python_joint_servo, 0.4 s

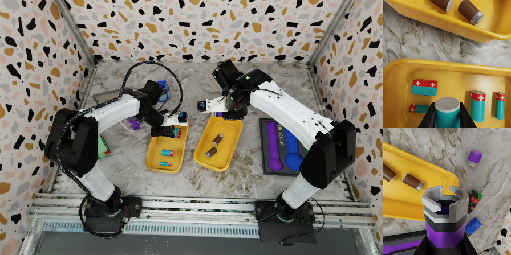R joints 36 96 87 -63 8 -59, 315 -103 183, 33 6 -94, 94 6 33, 35. L joints -23 97 63 -46 28 65, 273 105 86, -3 -50 -87, -100 1 3, 26. Camera -136 0 842, 50 3 -87, 3 -100 -2
right.servo_j([0.633, 1.676, 1.522, -1.106, 0.143, -1.032])
right.gripper.move(0.035)
left.servo_j([-0.401, 1.695, 1.104, -0.800, 0.491, 1.137])
left.gripper.move(0.026)

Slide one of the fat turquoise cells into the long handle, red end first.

right.servo_j([0.442, 1.692, 1.526, -1.025, -0.468, -0.728])
right.gripper.move(0.021)
left.servo_j([-0.306, 1.546, 1.044, -0.310, 0.835, 0.456])
left.gripper.move(0.012)
